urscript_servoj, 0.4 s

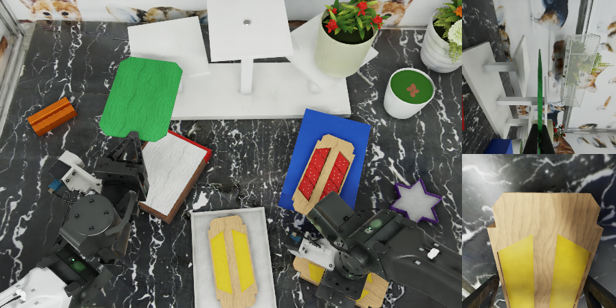R joints 39 75 36 -50 0 -26, 140 -187 17, 0 0 -100, 91 -42 0, 90. L joints -37 62 18 42 -31 -90, 316 180 212, 100 -9 -4, 4 -4 100, 3. Camera -17 6 836, 44 1 -90, 2 -100 -1
servoj([0.6816, 1.3148, 0.6233, -0.8686, 0.0049, -0.4557]) # right
rq_move(5) # right
servoj([-0.6494, 1.0759, 0.3061, 0.7247, -0.5446, -1.5693]) # left
rq_move(247) # left

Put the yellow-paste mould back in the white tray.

servoj([0.6816, 1.3164, 0.6235, -0.8674, 0.0058, -0.4520]) # right
rq_move(86) # right
rq_move(255) # left
